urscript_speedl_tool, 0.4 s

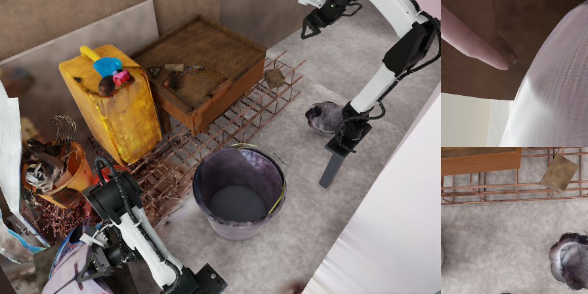R 316 556 961, -33 89 32, 69 0 72, 94. L -377 870 235, -80 16 -58, 3 97 22, 21. Camera 1188, 0 78 62, 100 0 0

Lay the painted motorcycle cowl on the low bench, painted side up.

speedl(in_tool([0.000, 0.000, 0.000, 0.00, 0.00, 0.00]), a=5) # right
rq_move(0) # right
speedl(in_tool([-0.005, 0.023, 0.000, 0.00, -0.01, -0.01]), a=5) # left
rq_move(255) # left
